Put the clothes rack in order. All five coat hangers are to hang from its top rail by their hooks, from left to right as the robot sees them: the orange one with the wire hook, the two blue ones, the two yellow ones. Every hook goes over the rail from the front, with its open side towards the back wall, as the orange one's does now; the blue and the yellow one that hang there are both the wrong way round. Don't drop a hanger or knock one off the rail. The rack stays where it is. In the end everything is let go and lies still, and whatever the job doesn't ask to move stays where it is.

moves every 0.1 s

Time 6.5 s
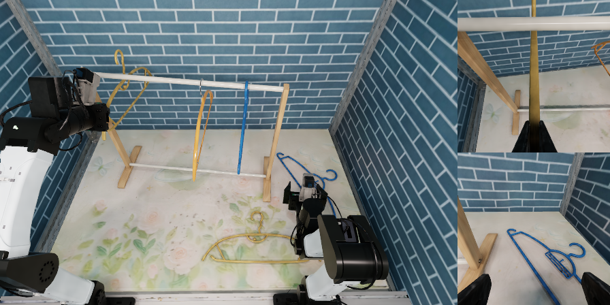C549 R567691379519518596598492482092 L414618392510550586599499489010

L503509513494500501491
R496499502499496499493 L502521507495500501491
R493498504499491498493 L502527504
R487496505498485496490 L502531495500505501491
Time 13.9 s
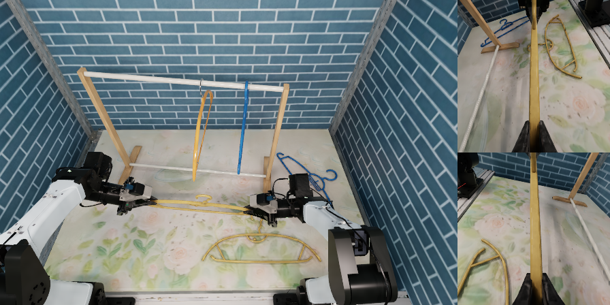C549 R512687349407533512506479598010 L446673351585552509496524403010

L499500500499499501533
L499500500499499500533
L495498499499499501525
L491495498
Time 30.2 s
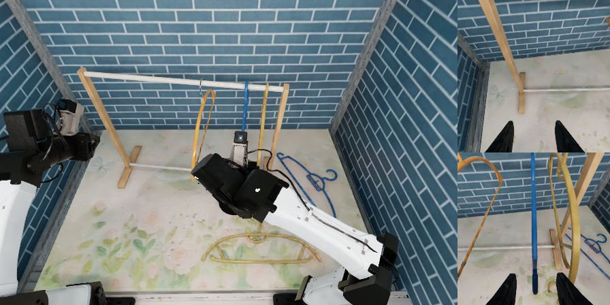C549 R507636360512546588599501486041 L404631377511554583599499488042

R501510519
R502511526
R500509526
R497507524
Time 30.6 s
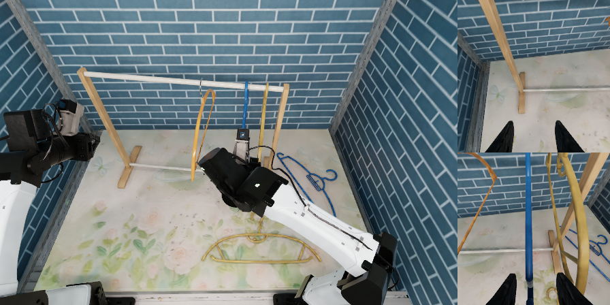C549 R509640367513547587599500485041 L404631377511555583599499488042

R494504516501498501485
R494502510501498501485
R495501505501498501492
R497501504
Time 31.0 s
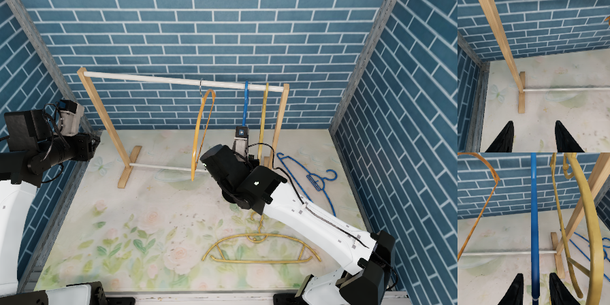C549 R508641370511547588599501487027 L404631377511555583599498488042

R498501503
R499499503
R500499502500501500473
R500500501500501500473
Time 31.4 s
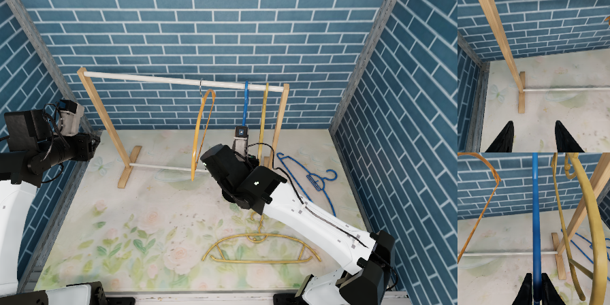C549 R508641370511546588599501487010 L404631377511555583599498488042

R499500501500500500490
R500500501500500500494
R500500501500500500494
R500500501500500500494
R499496500
R499492498499500500494
R500485497498500500494
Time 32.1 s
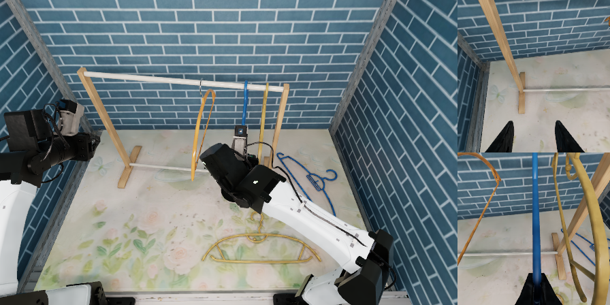C549 R507640371511547588599501487007 L404631378511554583599499488042

R500479495497500501494
R502474496497501501494
R503474497496501501494
R505478501496501500494
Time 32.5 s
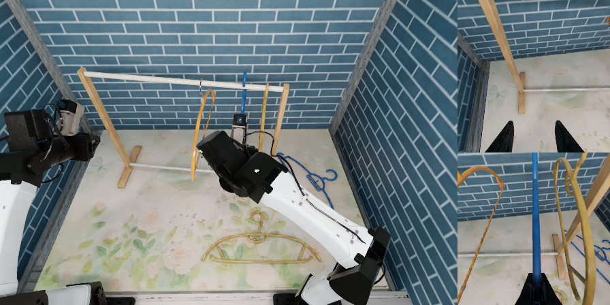C549 R506632371510549587599502487007 L404631378511555583599499488042

R506482504495501500494
R507484508494501500494 L510498498
R506485510494500500494 L521497497
R505490511494499500494 L534496495
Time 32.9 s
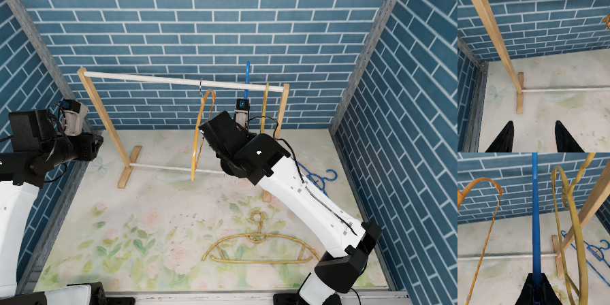C549 R507627375511552585599503486007 L406631377511554583599499488042

R505495510494499499494 L539496493
R504498508495498498494 L532497494
R502504508496498499494 L529497494499495500500
R502510508497498499494 L529497494499495500500
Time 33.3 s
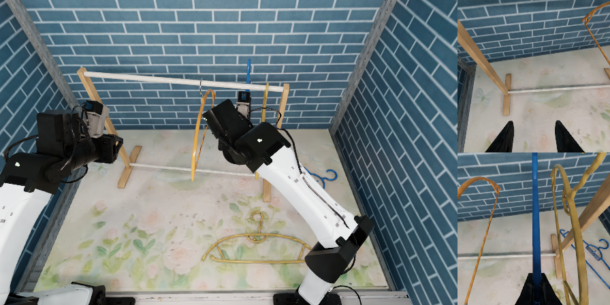C549 R509627379511557582599502486007 L423630375515554583599498483042

R502511508497499500494 L529496494499495500500
R500519506 L530496494499495500500
R497524503 L531497495498494500500
R496526501501498500494 L530500495497494500500
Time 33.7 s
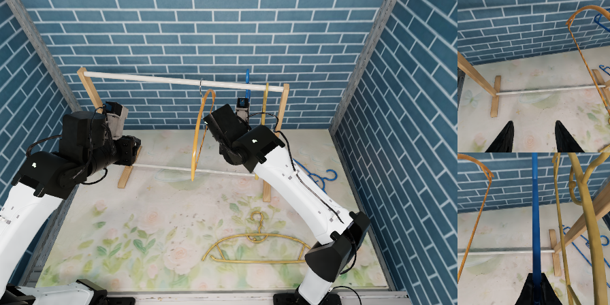C549 R509637381513562578599497486007 L436628372517553583598497482042

R495519492503494502494 L531501495497494501500
R493510485505491504494 L530502495498493501500
R492504481506490505494 L529501495499494502500
R487506478506488505494 L530502495499494502500
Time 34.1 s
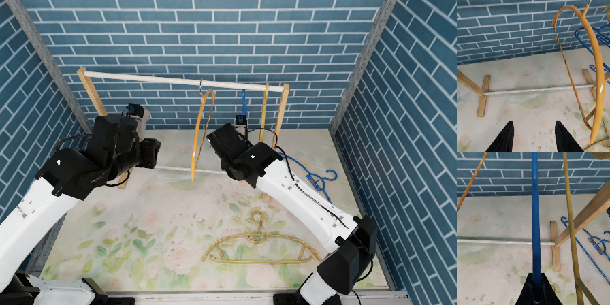C549 R509648377510563577600495492007 L449628370517553583598496482042

R484511476505485504494 L530502496499493502500
R484514475503485503494 L530502496499494502500
R487513474503484503494 L531504497499494502500
R488512473504483504494 L531506498500494502500
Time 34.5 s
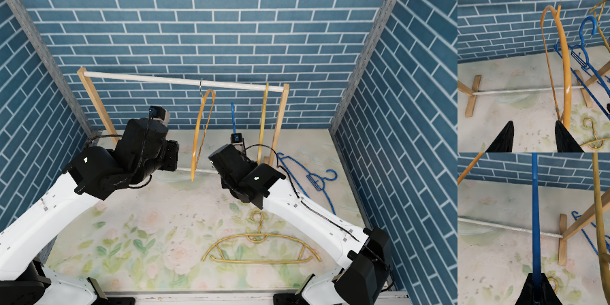C549 R507657369500565576600493506007 L462628368517553583598495483042

R491511473504483504494 L529505499500494503500
R494511473504482503494 L527507502500494503500
R497512472504480504494 L524508506500493503500
R498510476504482503494 L517508506500494503500
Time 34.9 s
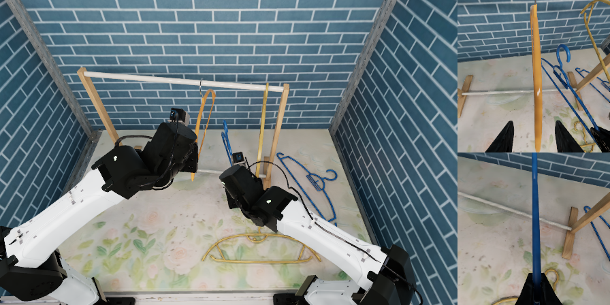C549 R508666360488566574597493522007 L474629368516553584599495485042

R501510475504480503494 L508506504500495504500
R503511477504479503494 L499504502500496504500
R503509480504481503494 L495501501500497504500
R507511481504480502494 L496501500500497504500
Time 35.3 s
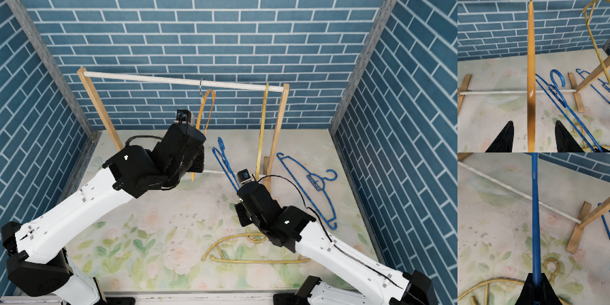C549 R512674352476567570592492539007 L475631369514553584599495486042

R508512482504477502494 L496501500500498504500
R506509485504480502494 L496501500500498504500
R505510484504478502494 L498502500499498503500
R502510483504474502494 L499504501499499503500
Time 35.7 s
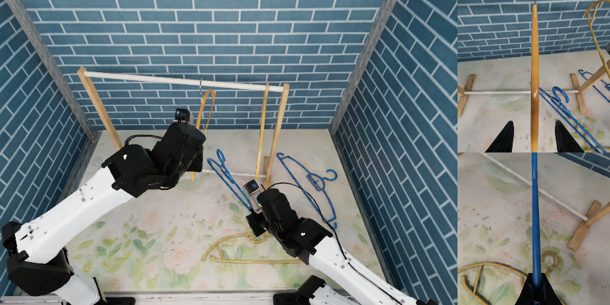C549 R518680347466568565585492553007 L474630369512552584599496488042

R505515481504471502494 L500504501
R503514480504468501494 L500504500
R496512480504465501494
R491514478503463500494
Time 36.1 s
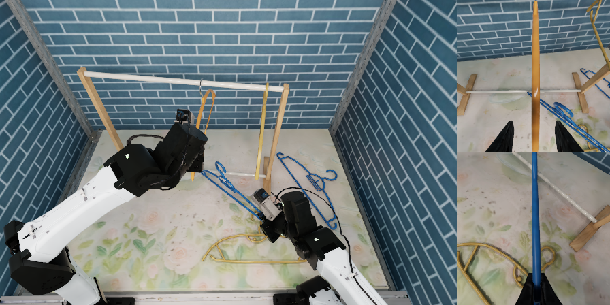C549 R524685344453566558572490569007 L474630369511553584599498489042

R488509480503463502494
R486505483504463503494
R484499486504463504494
R483491489505463506494
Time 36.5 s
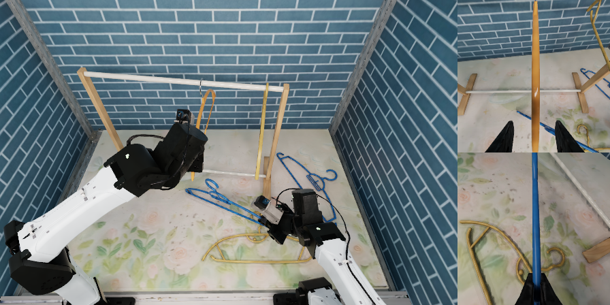C549 R524690342441568545553491584007 L474630369511553584599498489042

R482480493507464508494
R482475496507465510494
R481472496507468511494
R482471496506473511494
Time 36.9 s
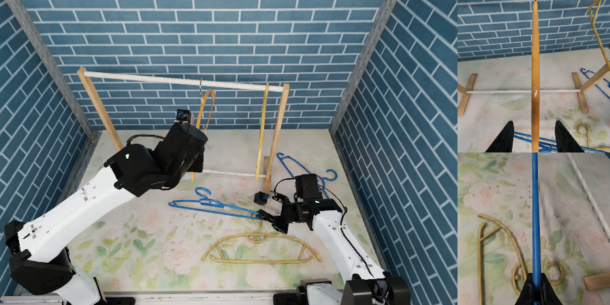C549 R522686345428565525524489596007 L474630369511553584599498489042

R484475493505477510494
R486479491503482510494
R488481491501485509494
R489482492500487509494
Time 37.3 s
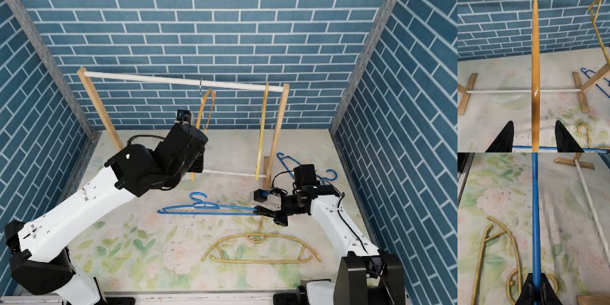C549 R520683346423561516509486599007 L474631369511553584599498489042

R489481493499488509494
R490481493499489509494
R491484492498491508494
R492486490498494508494
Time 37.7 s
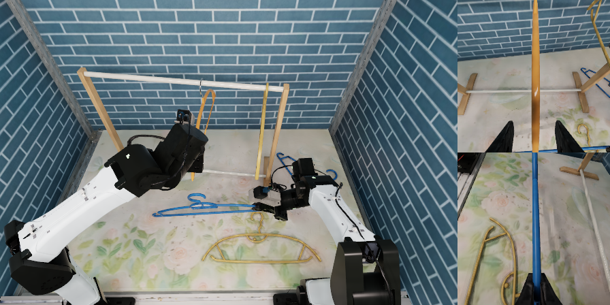C549 R519681348420560511501483599007 L474631369511553584599498489042

R493488489497496507494
R493488490497497507494
R494489491497497507494
R494488491497498507494
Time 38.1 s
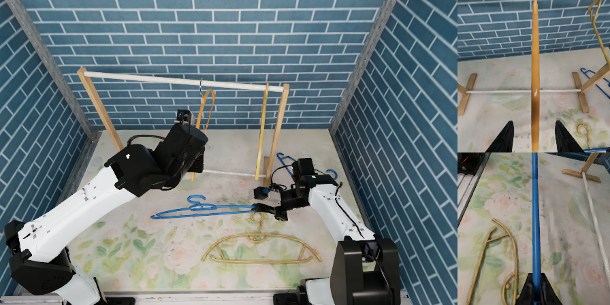C549 R518680347419558509499484599007 L474631369511553584599498489042

R494490493497498506494
R496492495498499505494
R497494497499499503494
R499497499
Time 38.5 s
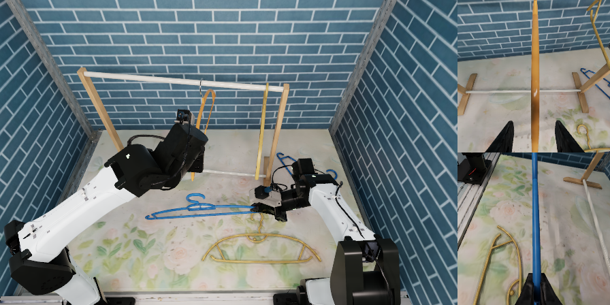C549 R517678345417555506499486599007 L474631369511553584599498489042

hold
hold
hold
hold
L501503504
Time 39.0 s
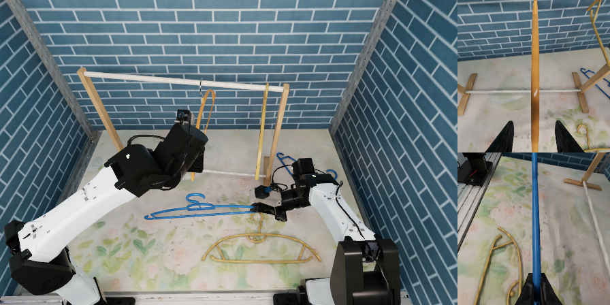C549 R517678345416554506498486599007 L474631369511553584599498489042

L501506508
L502510514
L504511516
L502509517
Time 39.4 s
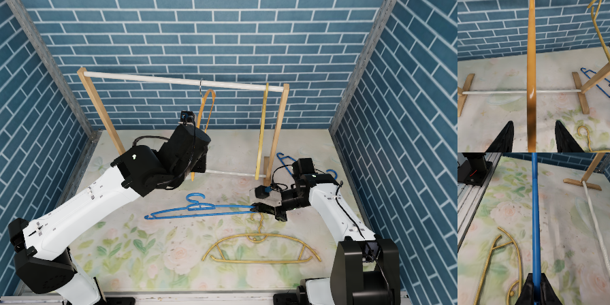C549 R517678345416554506498486599007 L476633371511553584599498488042

L501506516
L500504513
L500503512
L499504511
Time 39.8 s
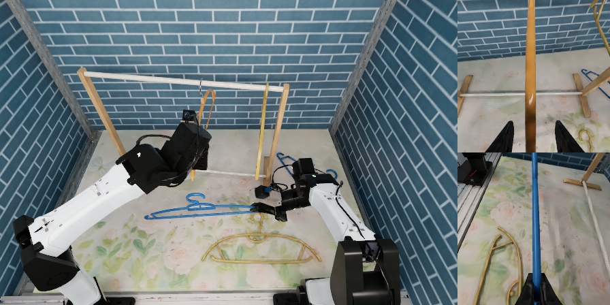C549 R517678345416554506498486599007 L476636374511553584599498488042

L500504512
L499505512
L499505512
L499504508500501501485
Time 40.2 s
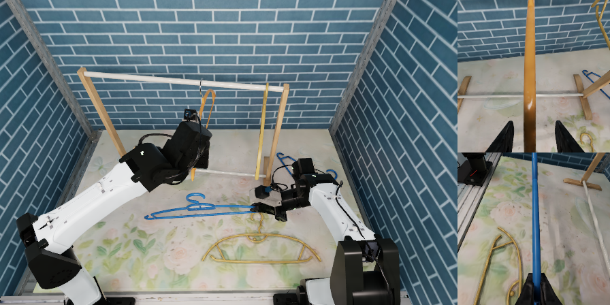C549 R517678345416554506498486599007 L477637377511553584599498488039

L498502506500501501485
L498500504500501501491
L498499504
L497500504
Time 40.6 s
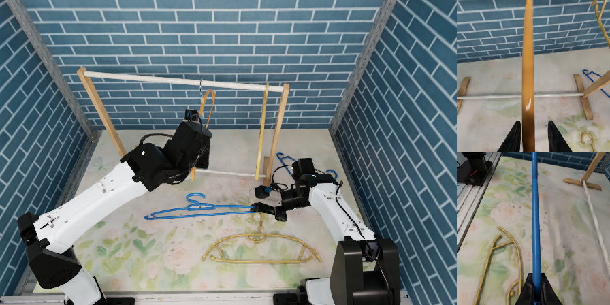C549 R517678345416554506498486599007 L477638377511553584599498487028

L497500504
L497499504500500500472
L499499502500500500472
L500500501500500500489
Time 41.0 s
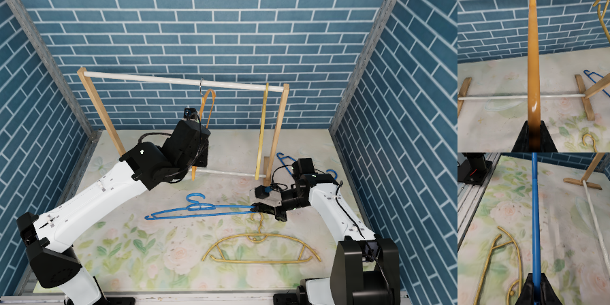C549 R517678345416554506498486599007 L476638378511553584599499488011

L501500500500500500490
L501500500500500500490
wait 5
L498498500
L495496501
L487494502
L479492503
L466492503
L455492501
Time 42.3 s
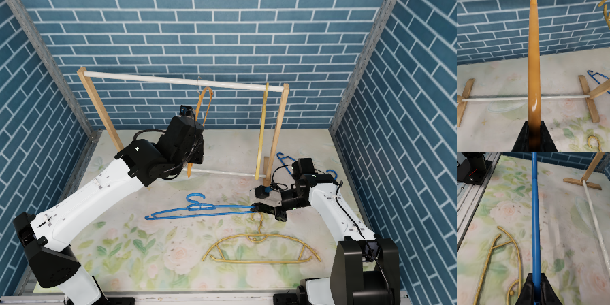C549 R517678345416555506498486599007 L471637381510554584599500488011

L459492498
L460491498500500499490
L463492499
L466492498
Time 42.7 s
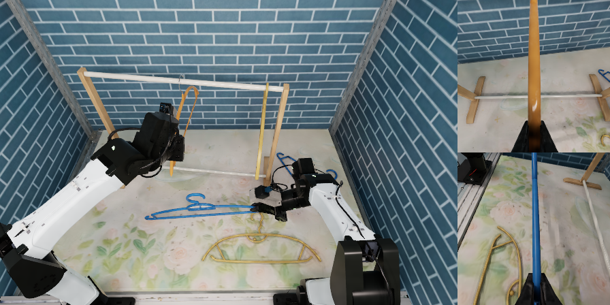C549 R517678345416555506498486599007 L460637382509555583599500489011

L460492499
L460492499
L465492498502502498490
L464492498503502499490
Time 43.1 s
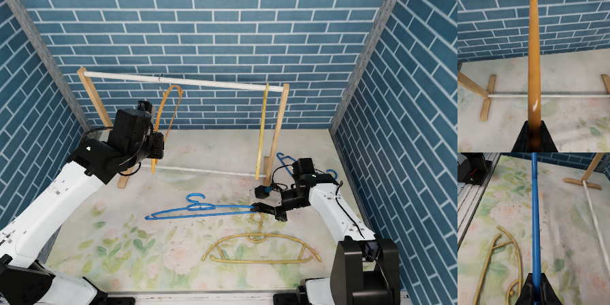C549 R517678345416555506498486599007 L445637384507556582600500491011

L464492499503503499490
L468492499503503499490
L465492499503503498490
L466492499503504498490
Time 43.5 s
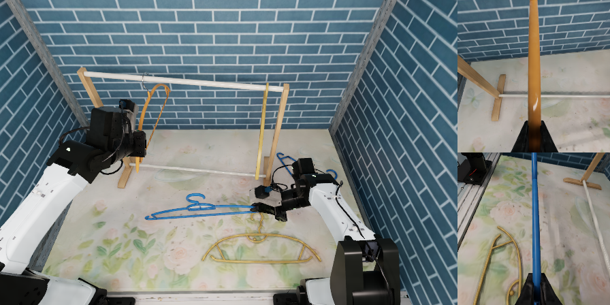C549 R517678345416555506498486599007 L434637385507556582600500492011

L469491498503503498490
L468491498503503499490
L468491498503504499490
L471491496503504499490
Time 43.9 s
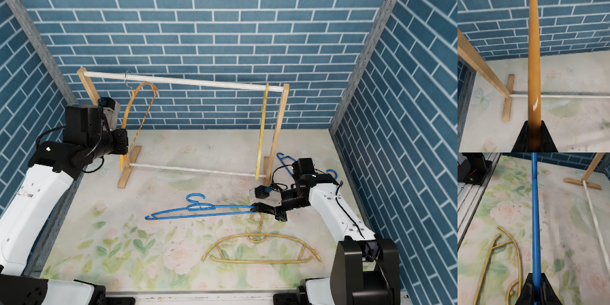C549 R517678345416555506498486599007 L421637387507557582600499492011

L472492496503504499490
L479492495503505499490
L482492495503505499490
L485492495503504499490
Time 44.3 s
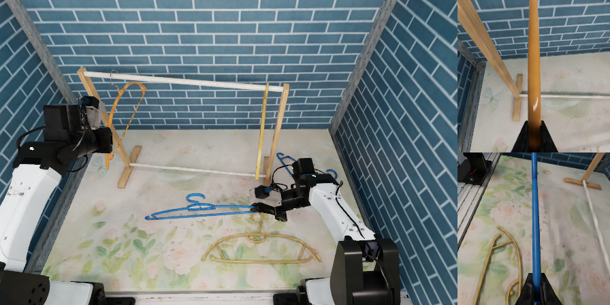C549 R517678345416555506498486599007 L410637388506557582600499493011

L493492494503504499490
L496493495503504500490
L496493495503504500490
L494494496503503499490
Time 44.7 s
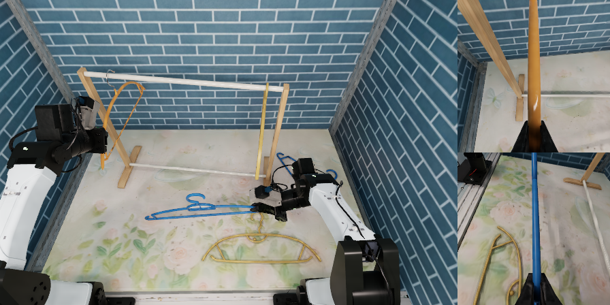C549 R517678345416555506498486599007 L407637388508557582600499491011

L493495496503502499490
L496495496503502499490
L498498496503502499490
L499499497503502499490
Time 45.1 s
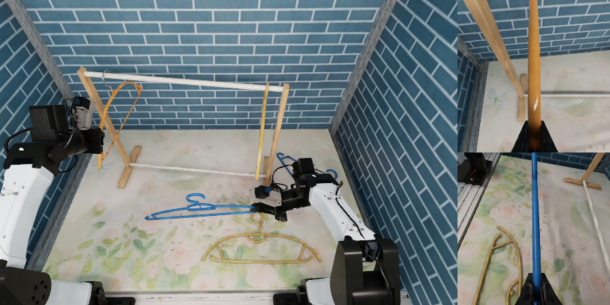C549 R517678345416555506498486599007 L405638389508556582600499490011

L499499497503502499490
L500498495
L501497494
L501497494
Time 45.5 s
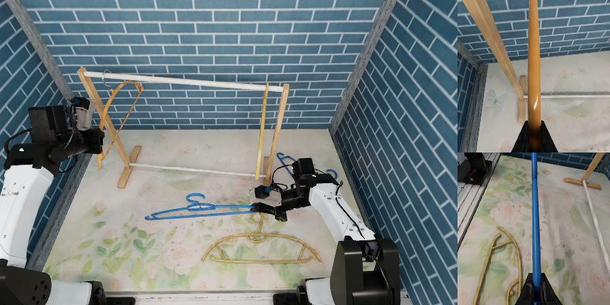C549 R517678345416555506498486599007 L404638389509556583599499490011

L501497494
L501497494
L501497495
L501496496
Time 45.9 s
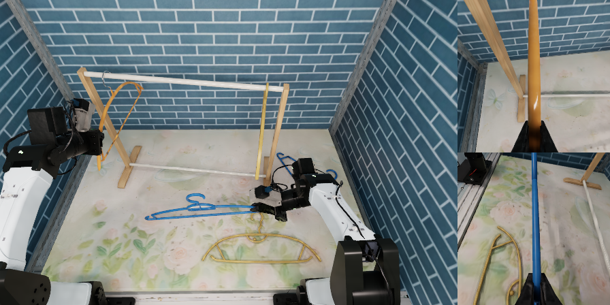C549 R517678345416555506498486599007 L404638388510555583599499489011

L501496498
L501496499
L500497499
L500498500
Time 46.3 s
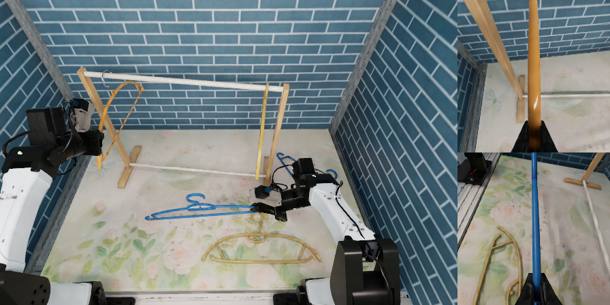C549 R517678345416555506498486599007 L404638388510555583599498489011

hold
hold
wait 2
L500499500500500500532
L500499500500500501532
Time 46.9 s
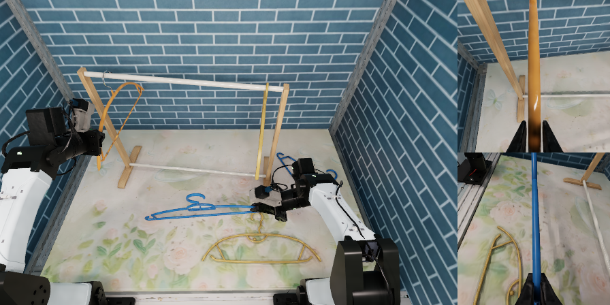C549 R517678345416555506498486599007 L404638387510555583599498489029

L499496496500500500525
L499493491
L498487480
L498482470500502501500
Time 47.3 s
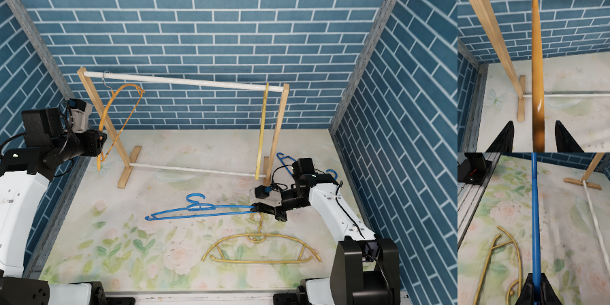C549 R517678345416555506498486599007 L404636385510554584599498489042

L501483465500507501500
L505487464501513502500
L512499469500519502500
L519512473499524502500
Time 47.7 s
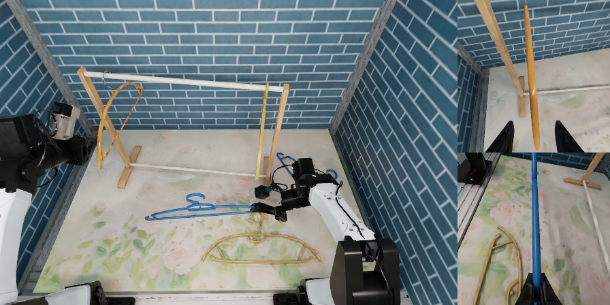C549 R517678345416555506498486599007 L404629374517549585598501480042

L525526477497528502500
L528534478496530502500
L530534479498531502500
L531532478500531501500
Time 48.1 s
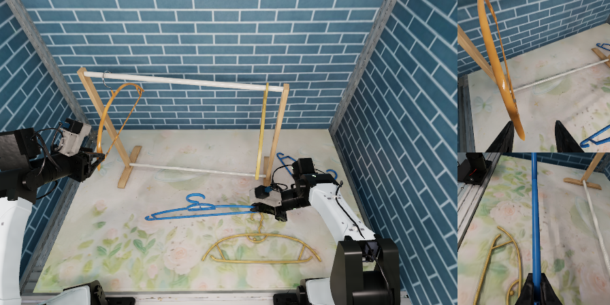C549 R517678345416555506498486599007 L410638368537551577589503455042

L530532478501531501500
L529532478501531501500
L529534479501531501500
L528535479501531500500
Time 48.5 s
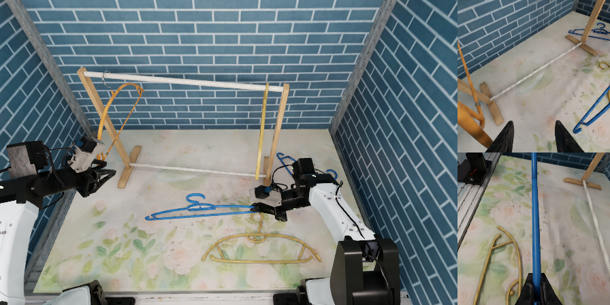C549 R517678345416555506498486599007 L417647362556551566573507432042

L527538479501531499500
L526539479501531498500
L526541478501531498500
L526540477501530498500
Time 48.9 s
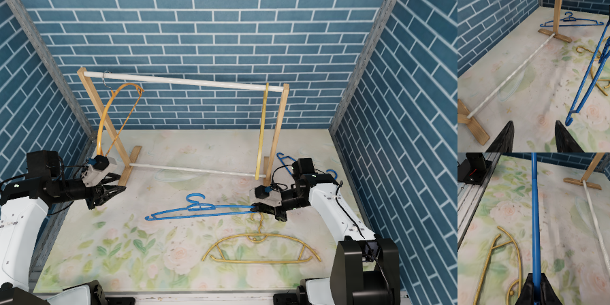C549 R517678345416555506498486599007 L423659358571550549552510415042

L526540475501530497500
L526539475501529497500
L522528479500523496500
L520524479500520495500
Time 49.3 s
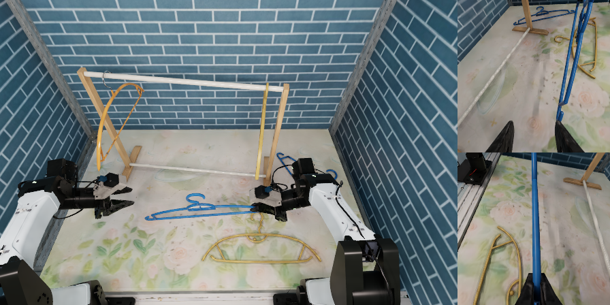C549 R517678345416555506498486599007 L428670353580550533530514406042

L517520480499518495500
L517522480497517495500
L516520481496515495500
L515516482496512495500
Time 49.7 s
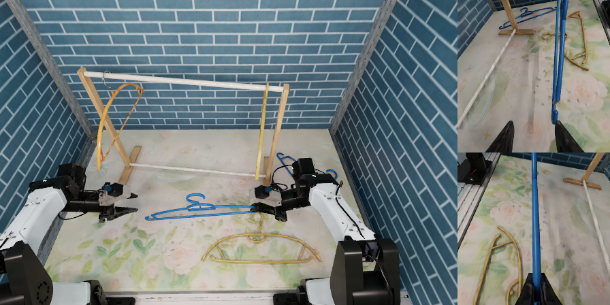C549 R517678345416555506498486599007 L430676351583550524516519403042

L513512483495510494500
L512510485494509494500
L511510486493508494500
L512509485492507494500
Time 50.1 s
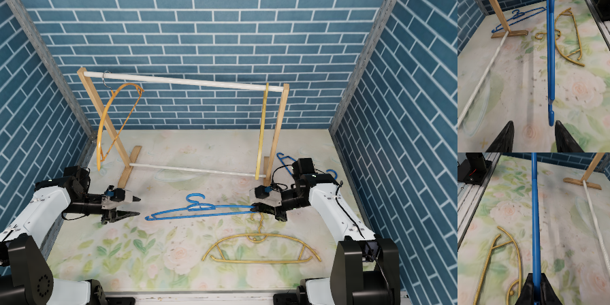C549 R517678345416555506498486599007 L432680350585549519509522403042

L512509484492507494500
L511508484492506494500
L510505486491505494500
L509503487491503494500
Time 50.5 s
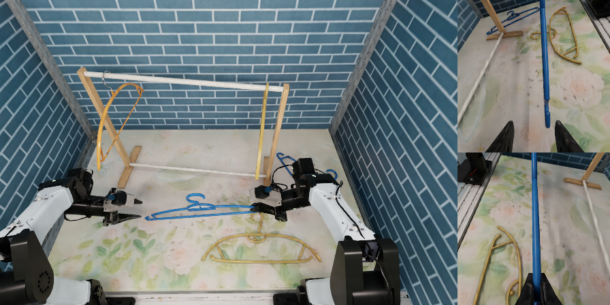C549 R517678345416555506498486599007 L432682349586549516505523403042

L509501488490502494500
L509500488490502494500
L509500488490502494500
L508500488490502495500
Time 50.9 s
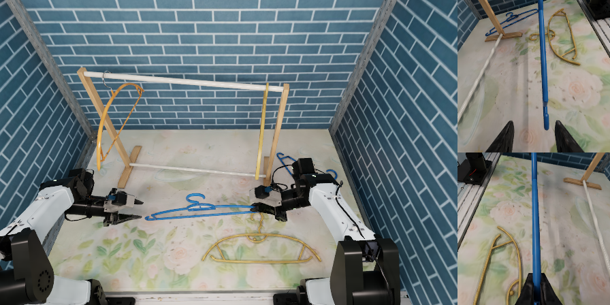C549 R517678345416555506498486599007 L433682348587548515504522402042

L507501489491501495500
L504500492493501497500
L503500494495500498500
L501499497
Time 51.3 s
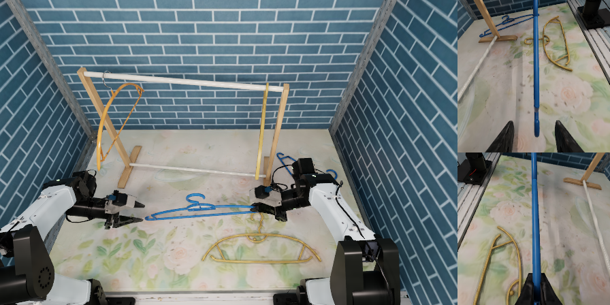C549 R517678345416555506498486599007 L435682346588546511504515401042

hold
hold
hold
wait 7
L505503502
